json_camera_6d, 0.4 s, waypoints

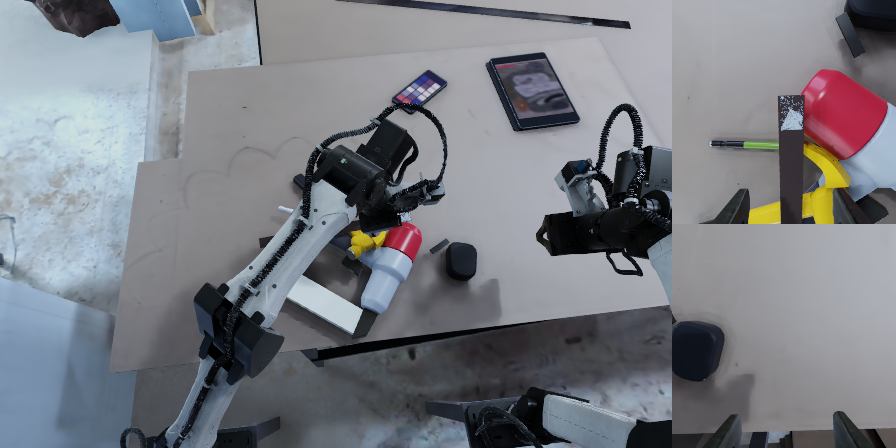R 394 19 657, -1 9 100, 99 -10 2, 53. L 96 -24 707, 34 18 92, 14 96 -24, 47. Camera 791, -2 -42 -91
{"right": {"position": [0.394, 0.019, 0.657], "rotation": [-0.099, -0.991, 0.091, 0.995, -0.097, 0.022], "gripper": 0.053}, "left": {"position": [0.096, -0.024, 0.707], "rotation": [0.930, -0.207, -0.302, 0.137, 0.962, -0.238], "gripper": 0.047}}

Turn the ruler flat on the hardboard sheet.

{"right": {"position": [0.394, 0.019, 0.657], "rotation": [-0.099, -0.991, 0.091, 0.995, -0.097, 0.022], "gripper": 0.052}, "left": {"position": [0.107, -0.023, 0.723], "rotation": [0.919, -0.225, -0.323, 0.141, 0.955, -0.262], "gripper": 0.048}}
